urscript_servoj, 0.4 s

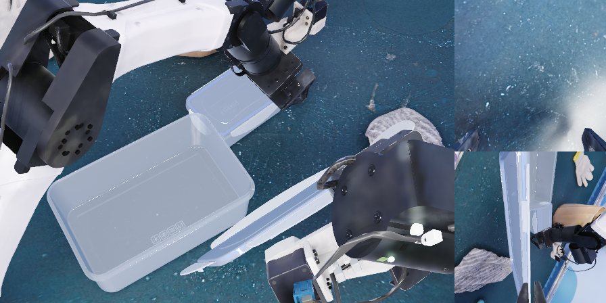R joints 94 60 76 -80 32 -44, 93 -101 285, 54 35 -77, 62 45 64, 1. L joints -40 136 108 -34 5 14, 415 -73 26, 28 -35 -89, -77 -64 1, 89. Camera -129 -3 731, 50 1 -86, 2 -100 0
servoj([1.6404, 1.0555, 1.3352, -1.4047, 0.5655, -0.7644]) # right
rq_move(251) # right
servoj([-0.7037, 2.3780, 1.8859, -0.5951, 0.0808, 0.2371]) # left
rq_move(5) # left

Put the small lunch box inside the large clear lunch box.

rq_move(255) # right
servoj([-0.6987, 2.3541, 1.8927, -0.5988, 0.0805, 0.2427]) # left
rq_move(44) # left
